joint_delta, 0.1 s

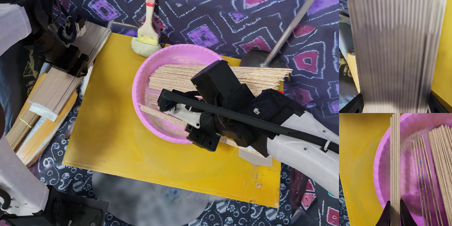R joints 50 107 80 -41 -11 -27, 252 46 91, 9 42 -90, 98 -19 1, 12. L joints 14 114 78 -50 4 27, 374 395 24, 10 -4 -99, -22 -98 2, 84. Camera 85 60 675, 31 6 -95, 20 -98 0

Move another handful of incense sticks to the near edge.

R552458442517491499495 L569449478500526596496
